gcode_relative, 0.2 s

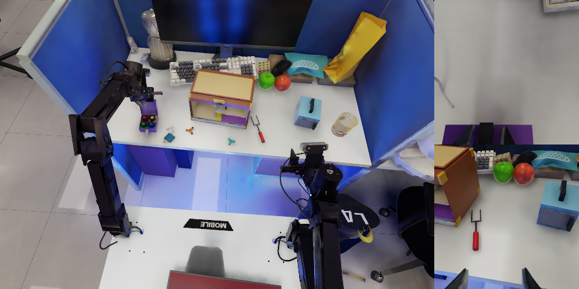R 265 -294 195, 93 13 -34, 13 -99 -1, 38. L 530 307 111, 51 2 -86, 7 -100 1, 23. Camera -118 -21 908, 48 1 -88, 6 -100 2

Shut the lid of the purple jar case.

T1 G91 G1 X0.0 Y0.0 Z0.0 A0.0 B0.0 C0.0 S39.2
T2 G91 G1 X0.1 Y-0.1 Z0.5 A0.4 B0.2 C0.0 S16.5
